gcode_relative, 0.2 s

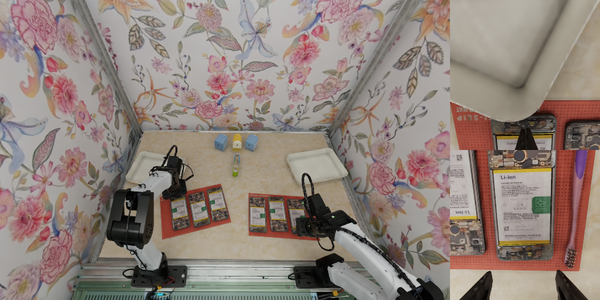R 163 -265 59, 24 -1 -97, -4 -100 0, 57. L 326 285 35, 19 5 -98, 26 -97 0, 0. Camera -113 67 913, 63 -1 -78, 0 -100 1

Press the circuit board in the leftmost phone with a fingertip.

T1 G91 G1 X0.0 Y0.0 Z0.0 A0.0 B0.0 C0.0 S56.4
T2 G91 G1 X-3.0 Y0.1 Z-9.7
